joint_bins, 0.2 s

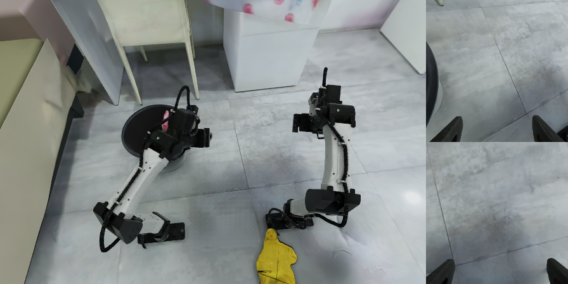R joints -14 79 100 -83 -1 -2, 283 -347 322, 46 -10 -88, -21 -98 0, 93. L joints -36 76 87 -56 1 -22, 286 68 323, 56 -42 -71, -34 -90 27, 71. Camera -184 50 1003, 54 -3 -84, -9 -100 -2

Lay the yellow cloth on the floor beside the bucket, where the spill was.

128 128 128 128 128 128 253 93 137 129 121 120 101 196
